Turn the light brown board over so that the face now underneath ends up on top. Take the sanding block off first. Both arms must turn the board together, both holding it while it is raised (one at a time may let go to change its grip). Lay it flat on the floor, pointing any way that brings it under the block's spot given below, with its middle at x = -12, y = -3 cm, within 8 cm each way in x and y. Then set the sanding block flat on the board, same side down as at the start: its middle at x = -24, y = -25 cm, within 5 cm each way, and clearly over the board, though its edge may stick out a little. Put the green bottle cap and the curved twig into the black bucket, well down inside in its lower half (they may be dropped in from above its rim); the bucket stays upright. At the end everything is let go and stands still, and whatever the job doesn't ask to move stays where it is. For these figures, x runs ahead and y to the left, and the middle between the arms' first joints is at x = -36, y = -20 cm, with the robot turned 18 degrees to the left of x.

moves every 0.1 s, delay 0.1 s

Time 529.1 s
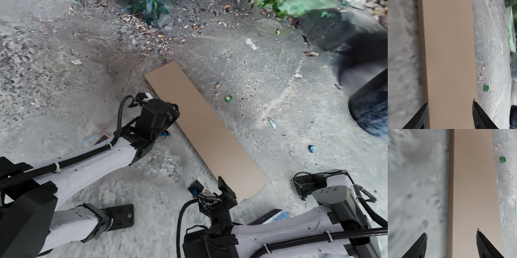C569 R529644255501567574569446548059 L491640317528561574562429534051

R512501501495505496500 L478529498493491503500
R509500501496504497500 L482525499494492503500
R507500502497504498500 L486520500496493502500
R504499502 L491513500498495502500
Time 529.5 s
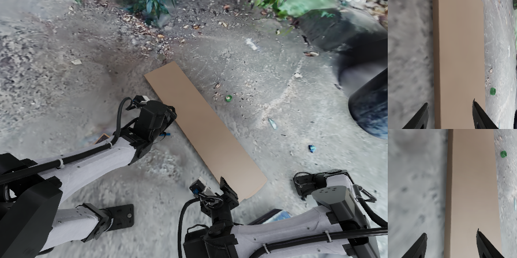C569 R532645255505569572568444548059 L487645316524564573561432540051

R501498502 L495506501499497501500
R500497503 L498500502
R499497503 L500499502
R499497503
